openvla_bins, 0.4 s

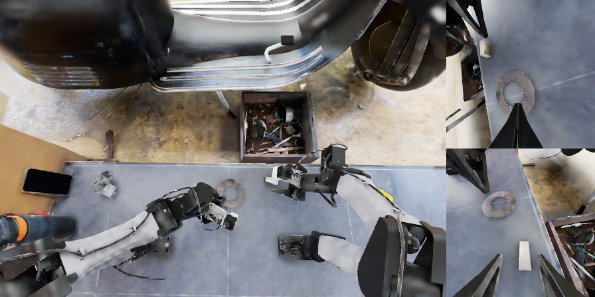R 176 111 734, -74 8 66, 20 -92 33, 55. L -3 167 722, 63 3 78, -32 92 23, 0. Camera 775, -1 -30 -95

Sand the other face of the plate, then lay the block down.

128 130 137 129 127 127 156 128 128 128 128 128 128 0
